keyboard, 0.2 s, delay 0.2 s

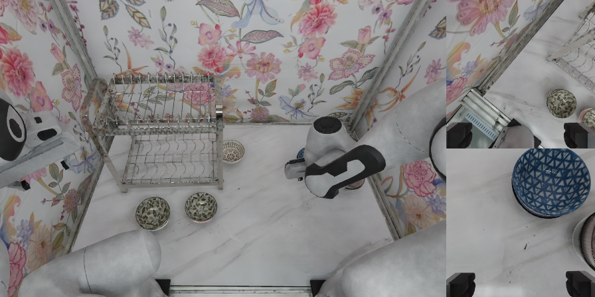R 318 750 499, 15 98 9, 98 -16 13, 76. L -415 494 330, 0 100 0, 77 0 64, 78. Camera 880, 0 77 64, 100 0 0

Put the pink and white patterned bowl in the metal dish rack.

R> d19 r1 w5 q1 l1 z2
